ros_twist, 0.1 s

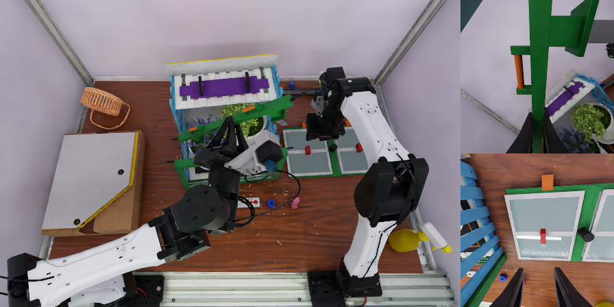R 412 -255 121, 3 9 -100, 0 -100 -9, 38. L 278 6 431, 98 -15 10, -3 -71 -70, 12. Camera 9 11 875, 42 0 -91, -2 -100 -1

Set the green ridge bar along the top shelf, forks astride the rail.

right_twist: {linear: {x: 0.012, y: 0.008, z: -0.062}, angular: {x: -0.08, y: 0.12, z: 0.06}}
right_gripper: {position: 0.038}
left_twist: {linear: {x: 0.048, y: 0.001, z: -0.019}, angular: {x: 0.30, y: 0.03, z: 0.18}}
left_gripper: {position: 0.000}
